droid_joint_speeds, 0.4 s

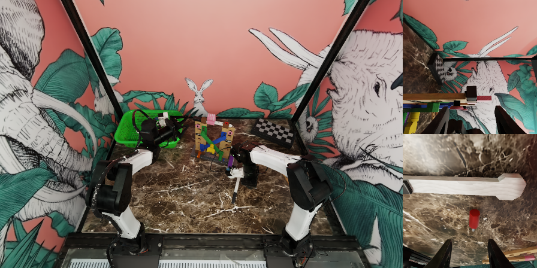R joints 30 105 69 -65 10 -40, 256 -193 55, -8 -25 -97, 94 -33 0, 43. L joints -8 97 55 43 43 -90, 454 124 277, 63 -78 1, -1 0 100, 55. Camera -122 54 879, 64 0 -77, 1 -100 1

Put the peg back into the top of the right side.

[-0.02, 0.19, -0.02, 0.15, 0.04, 0.04, 0.54, 0.00, 0.00, 0.00, 0.00, 0.00, 0.00, 0.40]
